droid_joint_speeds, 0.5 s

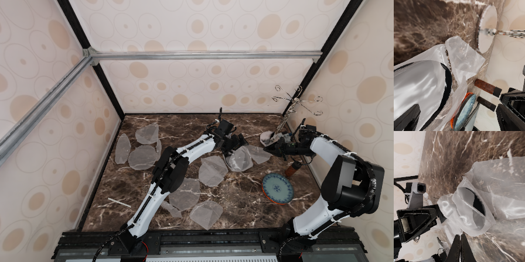R joints -19 102 71 -47 -51 17, 376 -296 124, 38 70 -60, -31 -52 -80, 0. L joints -42 141 118 -24 30 -65, 403 -179 86, 10 -77 -63, 13 -62 77, 96. Camera -58 62 795, 64 -1 -77, -1 -100 1

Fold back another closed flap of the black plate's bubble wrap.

[0.00, 0.00, 0.00, 0.00, 0.00, 0.00, 1.00, -0.36, -0.31, -0.40, 0.20, -0.27, -0.26, 0.03]
